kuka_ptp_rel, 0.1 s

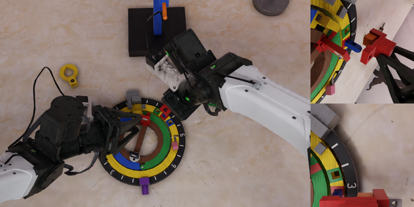R joints 37 107 73 -37 -4 -10, 323 -50 79, 23 26 -94, 73 -68 -2, 25. L joints -35 84 24 28 25 -97, 257 44 96, 41 -78 -47, 51 -23 83, 28. Camera -6 -1 845, 39 0 -92, 0 -100 0

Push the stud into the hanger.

R: PTP_REL {A1 -0.04, A2 0.30, A3 -0.06, A4 0.33, A5 0.04, A6 -0.01}
R: GRIP(14.7)
L: GRIP(28.2)
